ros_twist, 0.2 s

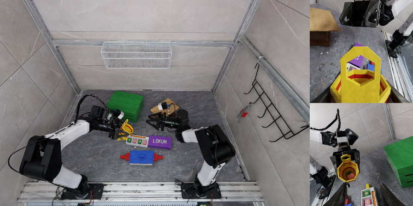R 321 -36 199, 18 98 1, 89 -16 -42, 49. L 273 93 164, 0 -94 -34, -93 -13 35, 67. Camera -138 -54 877, 65 -1 -76, -1 -100 1

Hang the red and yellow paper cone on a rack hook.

right_twist: {linear: {x: -0.012, y: 0.114, z: 0.005}, angular: {x: 0.14, y: -0.12, z: 0.61}}
right_gripper: {position: 0.048}
left_twist: {linear: {x: 0.000, y: 0.000, z: 0.000}, angular: {x: 0.00, y: 0.00, z: 0.00}}
left_gripper: {position: 0.060}
